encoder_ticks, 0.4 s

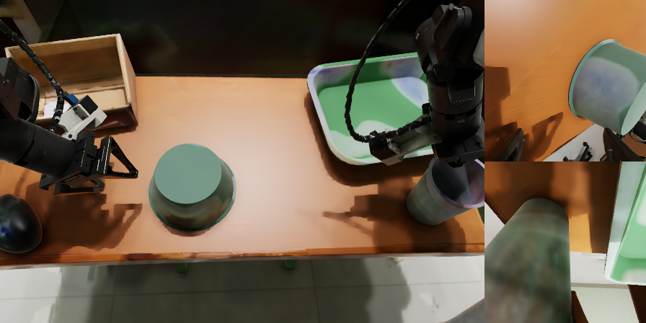R joints -8 105 77 -69 29 -92, 292 -353 102, -17 -47 -86, 98 -11 -13, 8. L joints 10 104 62 -55 34 11, 291 184 54, 0 -57 -82, 2 -82 57, 78. Camera 59 -2 562, 45 -4 -89, -3 -100 3
1959,3243,2925,1263,2383,1004,8,2162,3229,2753,1418,2437,2176,78

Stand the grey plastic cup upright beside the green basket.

1959,3245,2922,1285,2377,996,0,2162,3229,2753,1418,2437,2176,78
